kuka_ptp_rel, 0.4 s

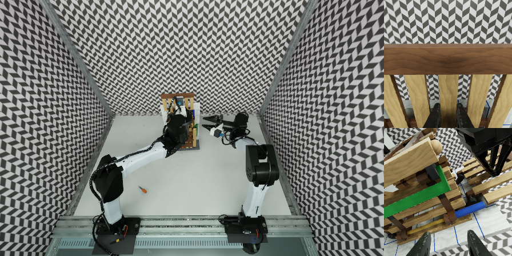R joints 3 111 68 57 -75 -55, 439 -121 262, 22 98 5, 37 -13 92, 38. L joints -47 109 90 25 -50 5, 461 -1 361, 100 5 4, 5 -100 0, 16. Camera -113 -59 887, 63 1 -77, 0 -100 -1

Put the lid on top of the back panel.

R: GRIP(38.0)
L: PTP_REL {A1 0.23, A2 -0.26, A3 -0.30, A4 0.01, A5 0.76, A6 -0.11}
L: GRIP(0.0)
